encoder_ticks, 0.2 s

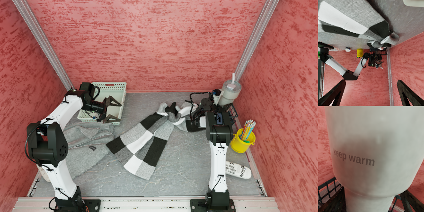R joints -2 140 80 71 62 -18, 545 -468 144, 44 -89 9, -90 -42 14, 94. L joints -3 110 95 -59 57 -103, 401 145 204, 11 -84 -53, 99 7 8, 94. Camera -130 -65 887, 64 0 -76, 0 -100 0
2030,3639,2963,2852,2753,1847,94,2018,3305,3126,1379,2692,879,94

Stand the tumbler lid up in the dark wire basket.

2072,3538,2824,2848,2747,1862,94,2018,3305,3126,1379,2692,879,94
